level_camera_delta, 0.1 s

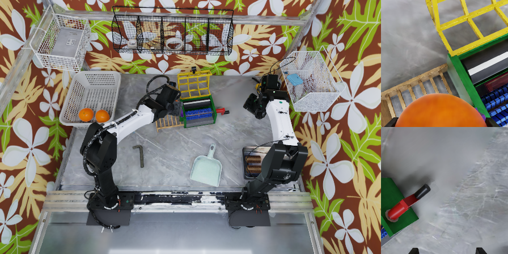R 294 793 548, -10 90 43, 84 31 -44, 45. L -69 829 590, 17 73 66, 96 2 -27, 70. Camera 981, 2 87 49, 100 -2 0

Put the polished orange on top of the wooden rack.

R500500500500500500501 L472507498504497497495
